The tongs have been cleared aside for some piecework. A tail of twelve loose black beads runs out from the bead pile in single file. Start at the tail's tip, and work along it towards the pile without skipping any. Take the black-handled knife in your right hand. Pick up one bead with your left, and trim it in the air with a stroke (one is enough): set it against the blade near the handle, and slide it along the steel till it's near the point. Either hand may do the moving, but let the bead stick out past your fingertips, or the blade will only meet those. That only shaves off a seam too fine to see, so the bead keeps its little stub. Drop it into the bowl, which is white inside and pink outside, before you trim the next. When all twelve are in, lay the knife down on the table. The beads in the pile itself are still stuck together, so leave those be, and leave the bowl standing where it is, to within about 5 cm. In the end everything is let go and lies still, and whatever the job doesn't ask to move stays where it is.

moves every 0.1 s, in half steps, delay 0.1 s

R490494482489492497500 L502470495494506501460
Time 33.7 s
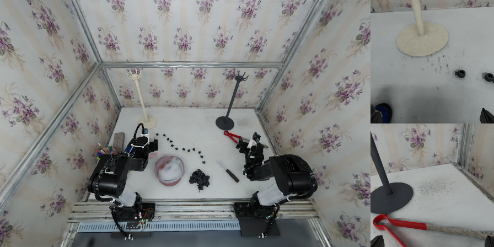C549 R600690381525518595597504474093 L444699386490544589599506508094

R482488467478484494500 L500442488488512502460
R464488435460468490460 L509388479475524505460
R450506413439456485460 L518352470467532507479
R441554393419448481473 L553368439452540508488
R434590384403442478494 L583414406437544510500
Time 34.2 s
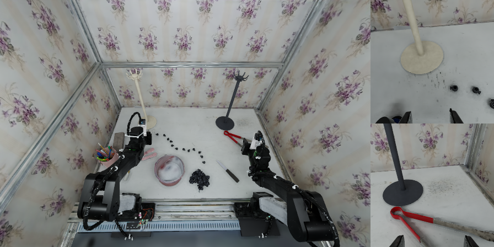C549 R595680372511527596599497490052 L445670387499546589600508497036

R429612370395438476500 L605462380424544512500
R427612360395438476500 L617474369423544513500
R430600356401438477500 L610462368428540515500
R432586355406438479500 L602452375434536516500
R444576369417444482500 L590456382436530517500
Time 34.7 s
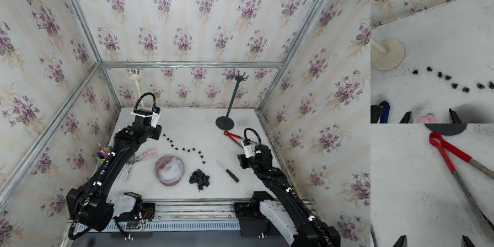C549 R582694351488574566595488530049 L471651371520571567593509463036

R454568384427448483500 L577458387441524517500
R467562404438458486500 L555470397447518516500
R473548421450464489500 L540476407453514514500
R480526447467472493500 L520488425461508512500
R482512464477478496500 L510494440469504510500
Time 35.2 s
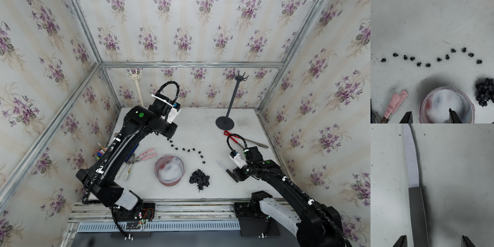C549 R576708334484595528582497557049 L488639358525586545584504446036

R489500481488486500500 L497504454477500508500
R491494489494490501500 L491508466482500505500
R493490492496492502500 L489508476487498505500
R494490494496494502500 L493504483490498503500
R494490494496494502500 L498500488494498501500
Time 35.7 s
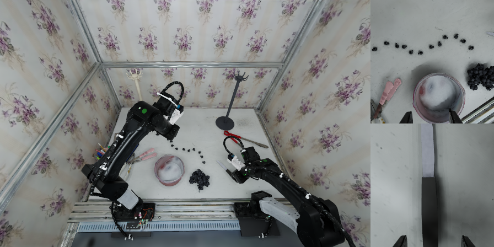C549 R575709333484596523580499560049 L488640353523590538583502445036

R494490494 L497500490
R495492496 L498500492
R497496495 L499500494
R498498496
hold
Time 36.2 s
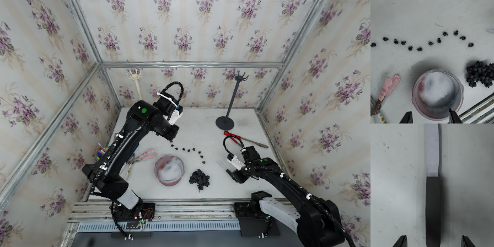C549 R575708332483596521579500562049 L487640352522591536584501446036

hold
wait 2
R499506503
R498512505
R497514506
R496518509
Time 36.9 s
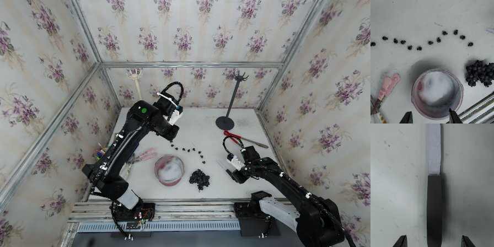C549 R574708332483596520578501562049 L487640352522591536584501446036

R498520508
R498524505
R501526502
R500528500
R500526500
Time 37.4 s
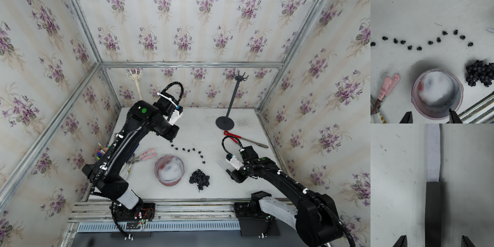C549 R574711333482596521578501563049 L487640352522591536584501446036

R502526499
R502526499
R502526499
R502526499
R502526499
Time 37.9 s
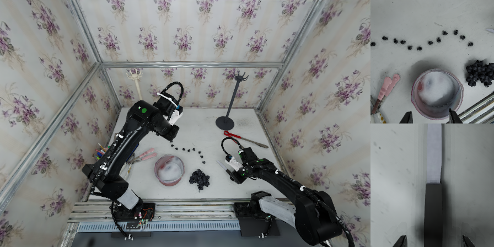C549 R574714333482596521578501563049 L487640352522591536584501446036

R502524499
R501526497
R502528499
R501526497
R502526499
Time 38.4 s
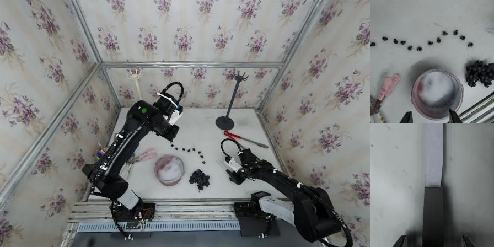C549 R574717333482596521578501563049 L487640352522591536584501446036

R500500500500500500500
R500500500
hold
hold
hold
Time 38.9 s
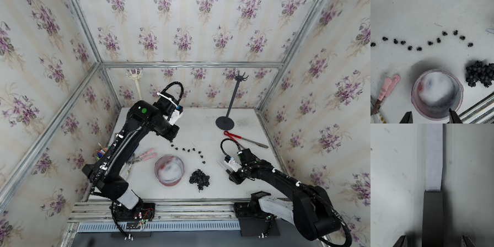C549 R573717334482596521578501563049 L488640352522591536584501446036

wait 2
R502500499502502499500
R502498499502504499500
R503498501502504499460
R503498501502504499460
R504498500502504499470
R503498501502504499484
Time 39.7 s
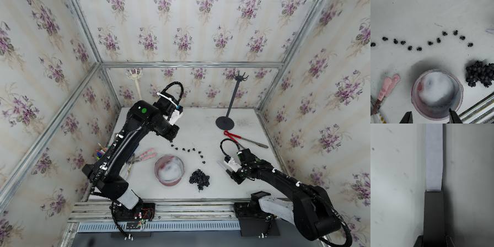C549 R573717334482596521578501563017 L488640352522591536584501446036

R503500501502502499484
R502502499499502498484
R500474500 L489520517500498500500
R501446502 L479540537500496500500
R485406515511488494490 L462576567498492501500
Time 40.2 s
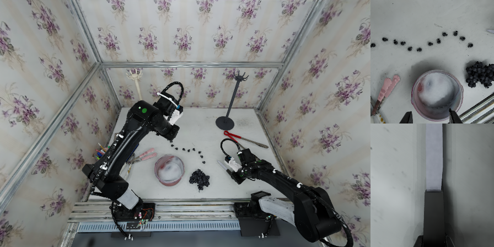C549 R573715334483596521579500562017 L487641353522591536584501446036

R473384522519478489490 L448592588502488499500
R457396521534456479490 L444596602507488496500
R451416523543442467490 L448594609511490494500
R446436527553432459490 L452592616512492493500
R443438541561428457490 L453600622511492496500
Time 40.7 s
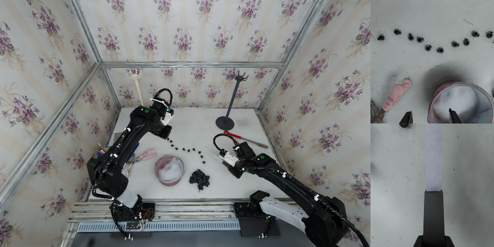C549 R564696338483592536560481578017 L476662369516593534590500457036

R436438558571426459490 L453612622510492497500
R425436571577424462490 L450614621508490498500
R424444574584424479490 L449610619510490497500
R427456570587424493490 L447608619510490497500
R429470562587420505490 L450604608510490497500
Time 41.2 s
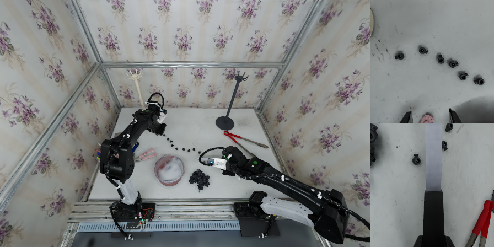C549 R551690344477577559511442581017 L465685391513592536594501466036

R421460560592416513490 L451600598507490496500
R409450559589416520490 L464588572507492496500
R403442551588416522490 L475576555508494498500
R409436541581424522490 L487552535508496498500
R419432531576430522490 L494542517506496499500
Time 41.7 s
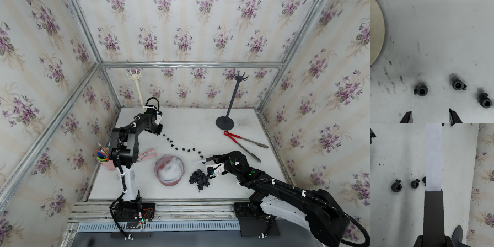C549 R541696353444550566482415549017 L458705407511591539596501472036

R435428520567444522490 L491532505
R446428514557456521490 L490524499
R463438504544470517490 L492518498
R477448499532480512490 L491518496
R488462500523488508490 L491520491
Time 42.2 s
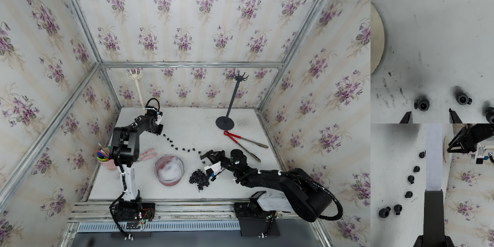C549 R534691356427531560480405525017 L458706408511590542596501472036

R493474499516492505490 L491520491494498501500
R496480500514494504490 L491518491494498501500
R498484501511496503490 L492514493
R498488501509496504490 L493506495
R500494500 L495502496
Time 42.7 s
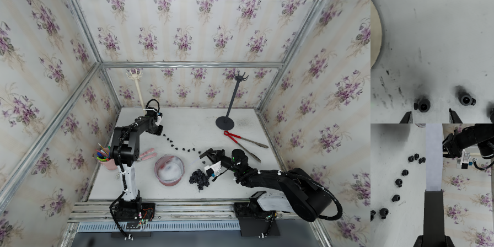C549 R533688356424525559482403518017 L457709408511591541596501473036

hold
hold
hold
hold
R501504502
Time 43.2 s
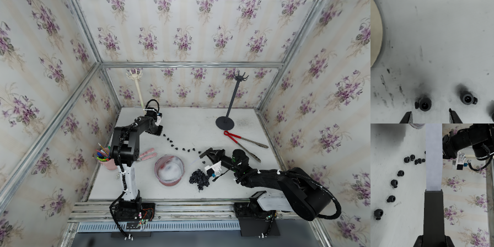C549 R532687356422522559483403515017 L457709408511591540596501473036

R500504500
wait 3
L497504499
L495508498
L492512498
L489512501
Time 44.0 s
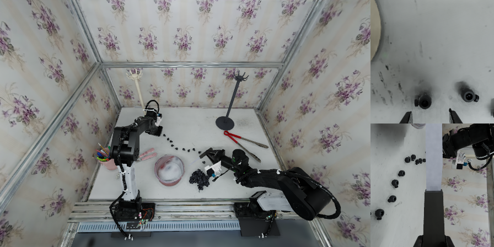C549 R532687356423523559483403515017 L456710406510592539596500473036

L491512505
L492512507506500499500
L497512506506502499500
L500512509506502499500
L502508512506504499500
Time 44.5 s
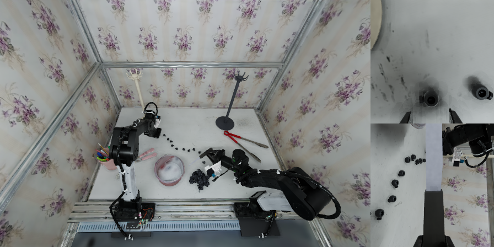C549 R532687356423523559483403515017 L454713405510592538597500475036

L503510514506504499500
L503514510
L504516507
L504516507
L505514509
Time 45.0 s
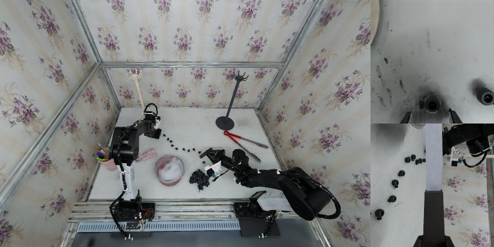C549 R532687356423523559483403515017 L454716405510592539597500475036

L505514509
L500500500500500500500
L500500500
hold
hold
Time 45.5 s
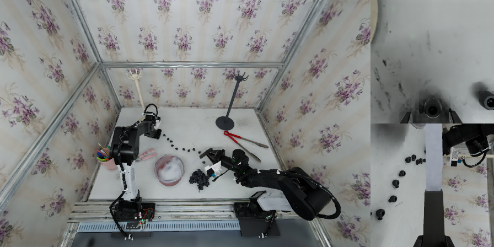C549 R533687356423523559483403516017 L454716406510591540597501475036

L504494507500502500500
L506488515502506499500
L506490515
L506494515
L505494513
L505494513
L505494513
L505494513
L505494513
L505494513
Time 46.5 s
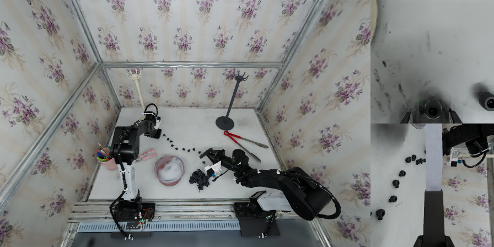C549 R533687356423523559483403516017 L454717406510592539597500475036

L504494511
L505494509
L504494507
L503494505
L502496504
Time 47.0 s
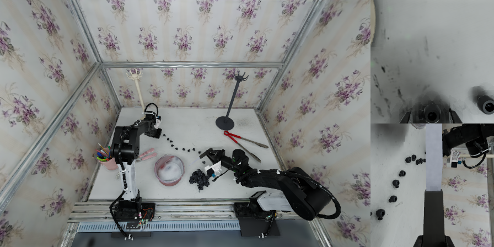C549 R533687356423523559483403516017 L454716407511591539596500473036

L502496504
L499498503
L501498502
L501498502500498500476
L501498502500498500476
L500498500500498500487
L499500498500498500493
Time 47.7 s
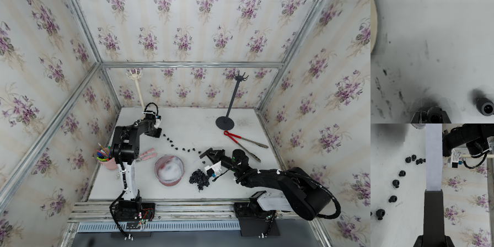C549 R533687356423523559483403516017 L455716408511591540596500473019

L499502498498500501493
L499502498498500501493
L502476495498504501490
L507450492496510502490
L535424465496520502504
L565404437496528502500
L594398405496534502490
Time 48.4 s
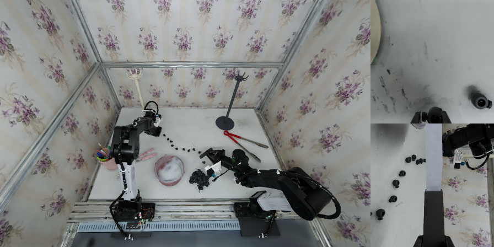C549 R533687356423523559483403516017 L456710406512592537595501469019

L615402389496538502490
L614422375493536504504
L602438371489532504500
L596444372489530506490
L592442372489528506490
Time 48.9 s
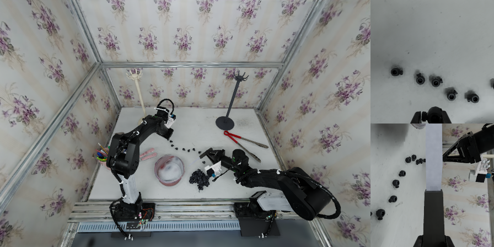C549 R533687356423523559483403516017 L479694389520592535585501447019

L591438375489526506504
L587436377490524508500
L585430385492522507490
L583424390496522505490
L576438397497518504504
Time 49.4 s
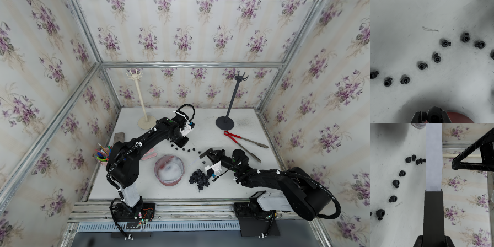C549 R533687356423523559483403516017 L502683367525594524570500429019

L567456402497518506500
L550480417497512506490
L540494432498510505490
L525504454498504505504
L515508469500502504500
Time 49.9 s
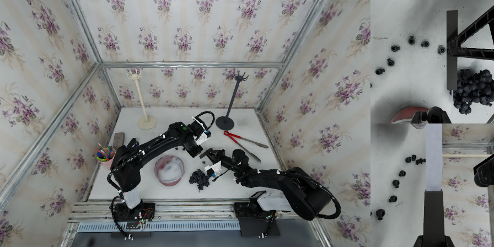C549 R533687356423523559483403516017 L518678350527594519559499419019

L503508485500498504490
L496508493
L494508497500496504504
L495508496
L495508496500498504490
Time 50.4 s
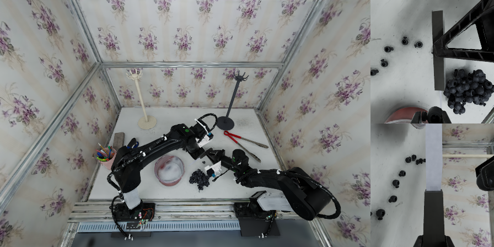C549 R533687356423523559483403516017 L519678348527594519559499419019

L495508496
L495508496499500503504
L494508497
L495506496499500503490
hold
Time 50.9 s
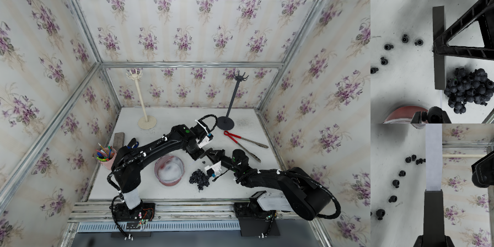C549 R533687356423523559483403516017 L519679348526595519559500419019

L500498500500500500504
hold
L500498500500500500490
L501508497
L503518494
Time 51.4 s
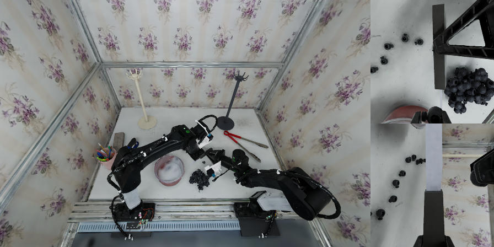C549 R533687356423523559483403516017 L519679347525595519559500419019

L504528491
L508528493
L511522499
L511514503503498494490
L508508502503500494490
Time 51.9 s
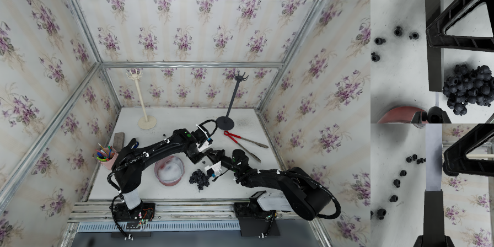C549 R533688356423525559482403517017 L519685346523596517559500419019

R498492501 L505506502
R496488502 L494502494
R496486500505498504490 L483498486
R494484501505498504490 L469498476
R494484501505498504490 L460496469
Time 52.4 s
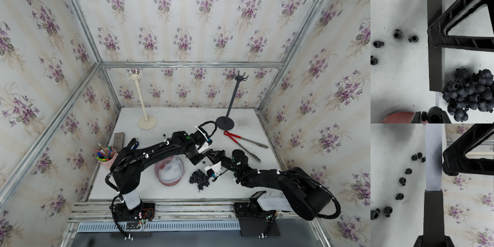C549 R533689355424526559481404519017 L519687345526595519559500419019

R497484504505500504490 L450500464
R501488506 L446504459
R501492506 L443508458496500505490
R501494506 L441512455495500507490
R503496505 L440512453495500507490
